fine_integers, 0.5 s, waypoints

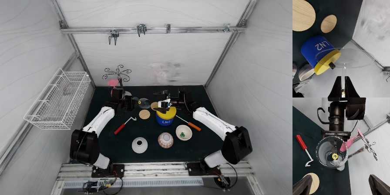R 334 -1 291, 24 95 -22, 68 0 73, 93. L 389 117 214, 47 -72 -50, 71 -2 70, 7. Camera -131 64 888, 64 -1 -77, -2 -100 0
33365,-135,29106,-10454,-19859,-17468,9280,38947,11699,21391,17266,11881,-269,673

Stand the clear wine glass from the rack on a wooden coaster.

33250,-11,29115,-10400,-19920,-17393,9280,39510,10668,22494,16999,11471,-506,0
